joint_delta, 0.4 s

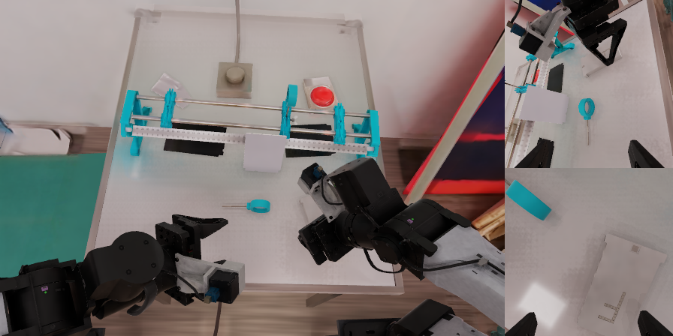R joints 31 63 33 -37 -4 -1, 197 -179 58, 29 26 -92, 55 -83 -6, 83. L joints -67 62 30 1 -6 42, 147 1 147, 43 -74 -51, -79 -3 -62, 67. Camera 11 -17 701, 43 -6 -90, -3 -100 5

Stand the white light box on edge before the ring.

R533491515427584675501 L500500500500500500501
